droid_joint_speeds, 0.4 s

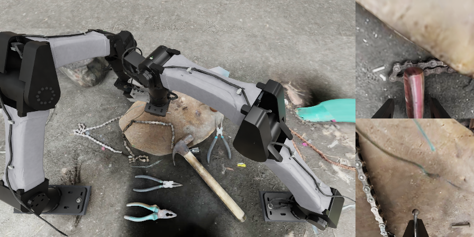R joints 55 149 140 -75 1 -23, 301 61 286, 6 8 -99, 98 -22 4, 4. L joints -20 141 109 -57 11 90, 428 185 215, -6 -16 -98, -94 34 0, 45. Camera 37 -12 808, 40 1 -92, 3 -100 0

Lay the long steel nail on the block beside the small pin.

[0.00, 0.00, -0.01, 0.01, -0.01, 0.01, 1.00, 0.00, 0.00, 0.00, 0.00, 0.00, 0.00, 0.52]
